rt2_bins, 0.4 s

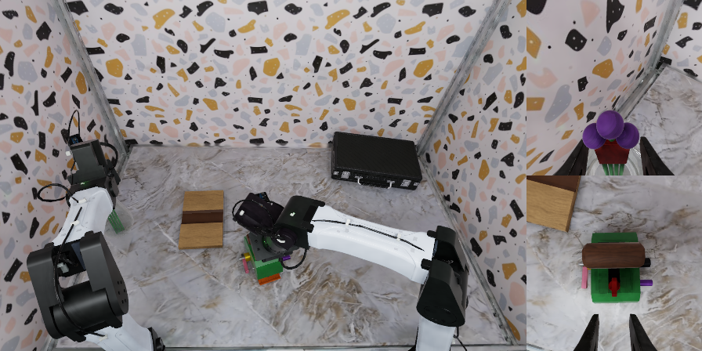R 245 48 160, 38 12 -92, 30 -96 0, 28. L 427 521 203, 65 55 -53, 63 -77 -3, 49. Camera -136 88 848, 66 -4 -75, -2 -100 3

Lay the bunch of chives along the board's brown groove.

0 128 128 128 128 128 128 181 128 128 128 128 128 128 126
